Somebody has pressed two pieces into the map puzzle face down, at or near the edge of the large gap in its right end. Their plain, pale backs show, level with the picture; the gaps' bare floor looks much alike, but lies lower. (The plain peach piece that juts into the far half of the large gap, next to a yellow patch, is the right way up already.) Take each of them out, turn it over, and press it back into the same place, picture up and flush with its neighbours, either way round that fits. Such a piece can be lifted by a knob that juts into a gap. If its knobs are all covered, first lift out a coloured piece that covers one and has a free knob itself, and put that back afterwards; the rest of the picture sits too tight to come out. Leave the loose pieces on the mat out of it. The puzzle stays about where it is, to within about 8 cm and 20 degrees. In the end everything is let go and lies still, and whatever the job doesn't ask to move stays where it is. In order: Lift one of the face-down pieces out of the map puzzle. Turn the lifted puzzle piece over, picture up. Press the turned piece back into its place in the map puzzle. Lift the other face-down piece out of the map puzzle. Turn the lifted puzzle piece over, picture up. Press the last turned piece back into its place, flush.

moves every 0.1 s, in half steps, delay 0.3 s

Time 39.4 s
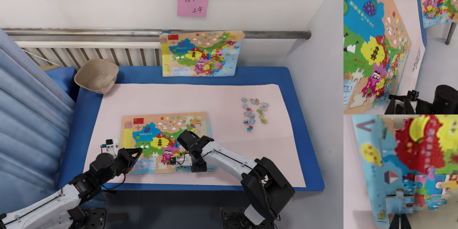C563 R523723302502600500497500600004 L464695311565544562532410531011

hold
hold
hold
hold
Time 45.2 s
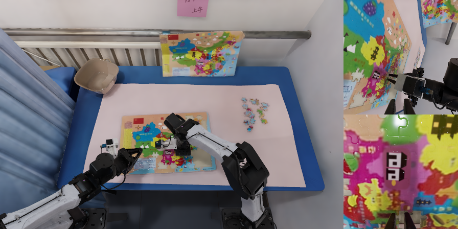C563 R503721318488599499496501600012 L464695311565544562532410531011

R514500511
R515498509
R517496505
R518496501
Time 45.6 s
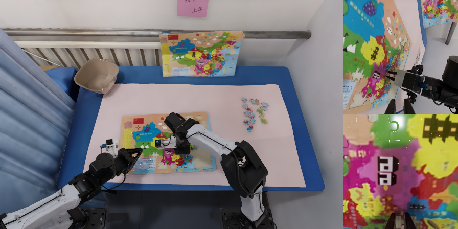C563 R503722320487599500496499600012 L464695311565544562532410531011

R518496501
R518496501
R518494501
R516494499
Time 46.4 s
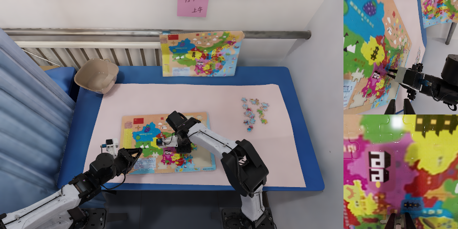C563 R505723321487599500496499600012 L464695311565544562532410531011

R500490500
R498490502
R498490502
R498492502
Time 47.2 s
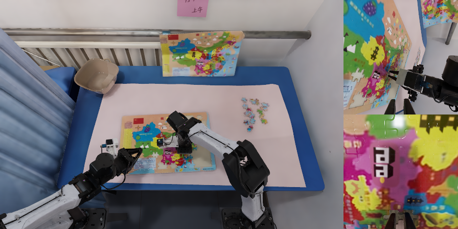C563 R505722320487599500496500600012 L464695311565544562532410531011

R504500503
R508498503
R506500503
R506502503
R504504501
R502508500
R502510500
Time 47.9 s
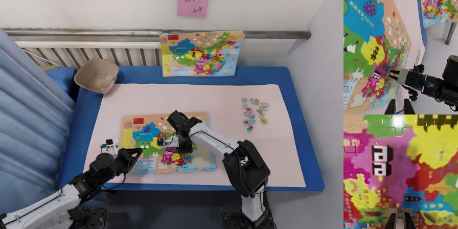C563 R505722321487599500496500600012 L464695311565544562532410531011

R499510504
R499510506
R497510506
R501508506
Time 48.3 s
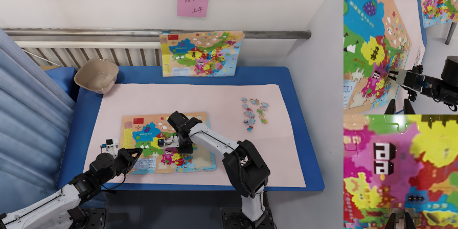C563 R506722320487599499496500600012 L464695311565544562532410531011

R501506506
R503504507
R503504507
R501502506
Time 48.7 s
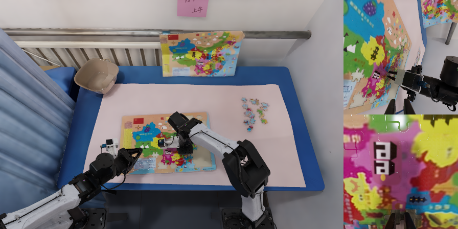C563 R506723320487599499496500600012 L464695311565544562532410531011

R499502508
R499502508
R499502508
R499502508
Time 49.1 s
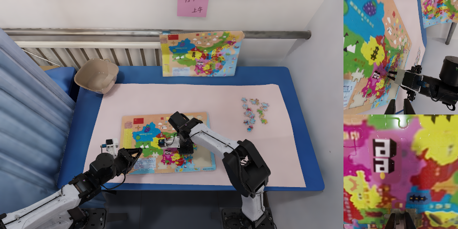C563 R507723320487599499496501600012 L464695311565544562532410531011

R499502506
hold
hold
hold
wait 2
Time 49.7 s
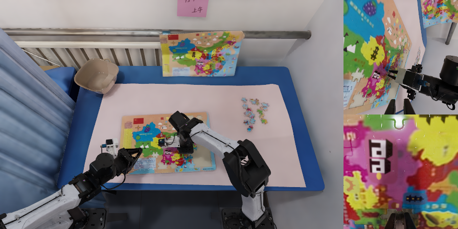C563 R506723321487599500496499600012 L464695311565544562532410531011

hold
R500502500
R500504500500500500495
R500502500500500500495
R500502500500500498495
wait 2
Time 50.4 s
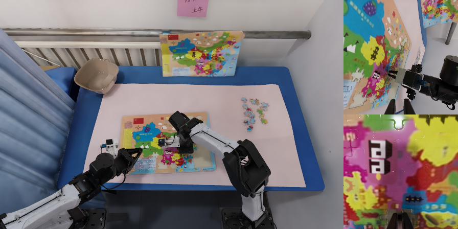C563 R506723321486599500496499600006 L464695311565544562532410531011

hold
R500500502500500498507
R500498502
R500494502
R500490502
R500482502
R500474502
R502462502500512500500
R501450504500524500500
R507438507500536500500
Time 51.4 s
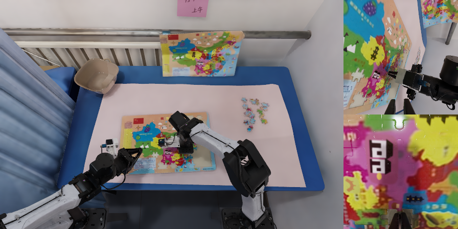C563 R507723321487599500496500600005 L464695311565544562532410531011

R509426516502546500500
R516424523502552500500 L522500502505500495500
R526428527502556500500 L544498504510500492500
R530440525500552500500 L572498504515500486500
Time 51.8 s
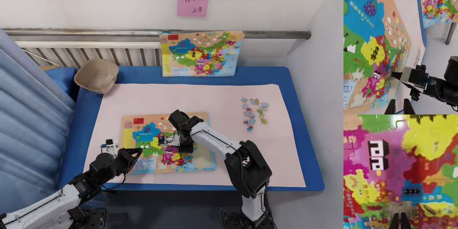C563 R507718321487599501508500600004 L464695311565544562532410531011

R528448523500548500500 L584492508518496481500
R525450521500542500500 L589476515523494475500
R523450522502540500500 L591458524527492470500
R525450523502540500500 L595442529530490465500
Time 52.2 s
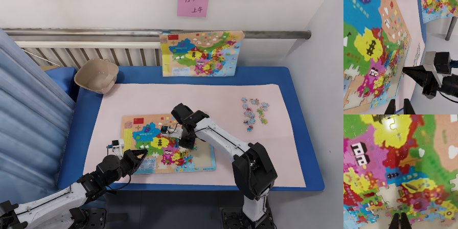C563 R510712325488599504529500596004 L471698309567542561532409528011

R524450524504540501500 L595440529530490465500
R524450524504540501500 L593448524528492464500
R524448524504538501500 L592454522528492466500
R524448524504538501500 L590462518526492468500
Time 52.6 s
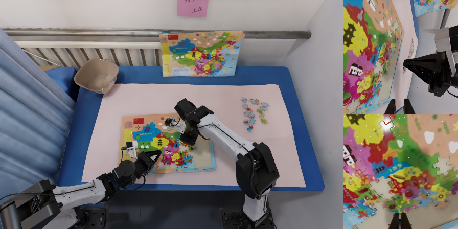C563 R514708329489599505548501588004 L487698310571530564523405518011

R523448522504538501500 L581478514525494470500
R521450520502536500500 L569494512525494472500
R514458511502528500500 L555500524520494479500
R508468503502518500500 L547494533515494486500
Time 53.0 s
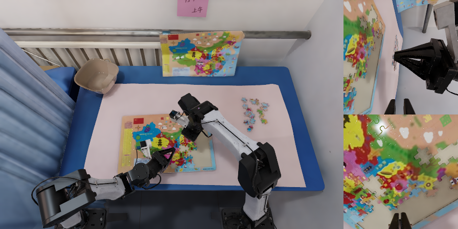C563 R517703332490599508562500579004 L502696312573513567511401508011

R505480497502510500500 L540482537510496490500
R502480498502506500500 L532486536507496493500
R500480498504506501500 L525506529
R500480498 L512520522
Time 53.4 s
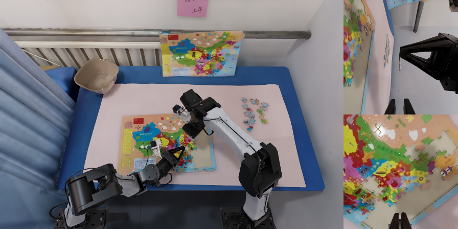C563 R518700333491599508569501572004 L511697316573503568502400502011

R500480498 L511522520
R500480500 L511520520501498506500
R500482498 L513520520501498506500
R500486498 L512524522501498506500
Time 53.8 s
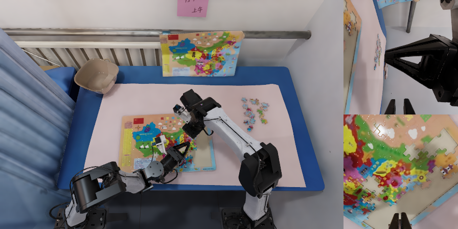C563 R518700333491599508570501571004 L514695318572500569499400500011

R500486498 L513526520499500508500
R498488498 L513528520499500508500
R498492498 L509526516499500508500
R496496499 L508526510499500508500
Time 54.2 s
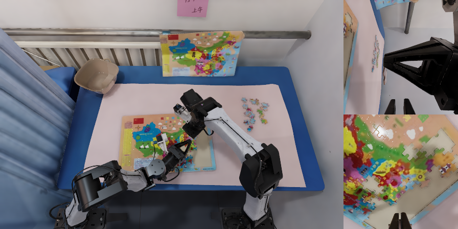C563 R518699333491599509571500570004 L516694320572498570498400499011

R496498499 L505528507499500508500
L505526507499500508500
L505524505499500508500
L503524505499500508500
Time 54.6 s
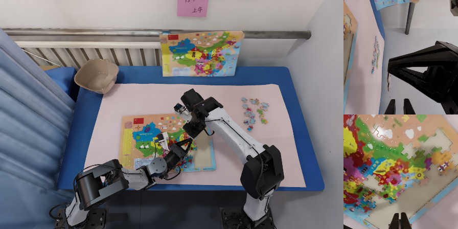C563 R518698333491599510572500570004 L517695322572499570498400499011

L501522504499500506500
L501514504
L501506504
hold
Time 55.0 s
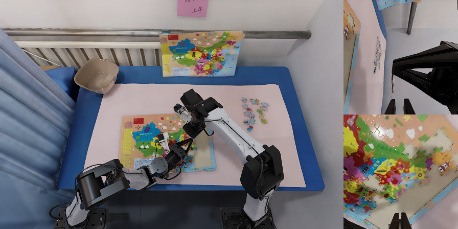C563 R518698333491599510571500570004 L517697322572501570501400500011

L500496500
hold
hold
R495502493
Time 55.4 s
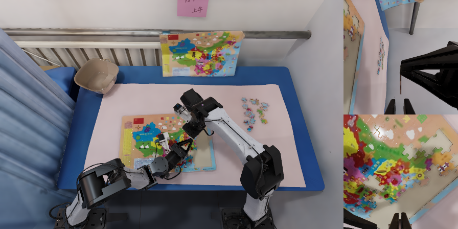C563 R518698333491599510571500570004 L518698323572501570502400500011

R492504488
R492504486
R493504485
R495506483
R497510483
R497512483
R498512486
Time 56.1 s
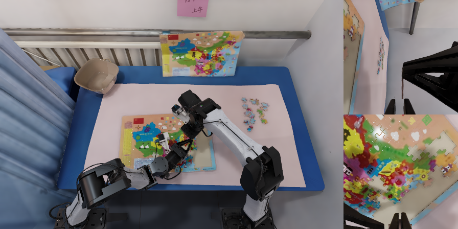C563 R516697331490599510571500571004 L518698323572501570502400500011

R500510488
R502508490
R503508492
R505510493
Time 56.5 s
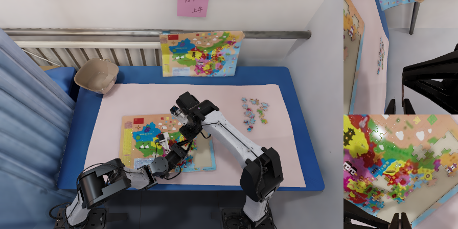C563 R514697330491599510571500571004 L518698323572501570502400500011

R505510493
R503508494
R500504500
hold
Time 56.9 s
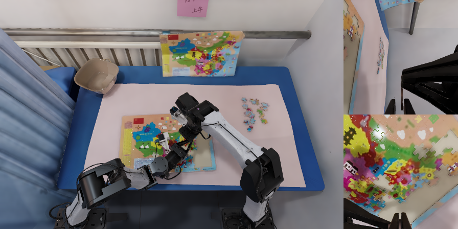C563 R515698329491599509571500570004 L518698323572501570502400500011

hold
hold
hold
hold
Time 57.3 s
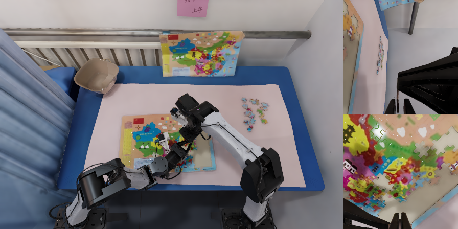C563 R515698329491599509571500570004 L518698323572501570501400500011

L498500500500500502495
L500500500500500502495
L500500500500500500495
hold
hold
